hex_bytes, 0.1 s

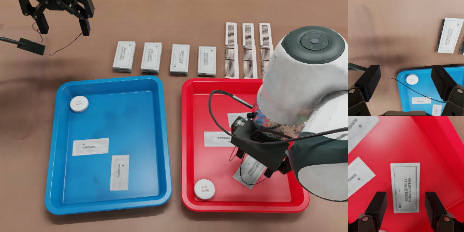R 168 663 279, 1 100 1, 78 0 -63, 56. L -261 565 569, -4 100 0, 100 4 -2, 83. Camera 702, -1 86 51, 100 1 0

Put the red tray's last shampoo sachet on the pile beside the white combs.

8008008007F98047FF51C79B7217FF8078037E9012
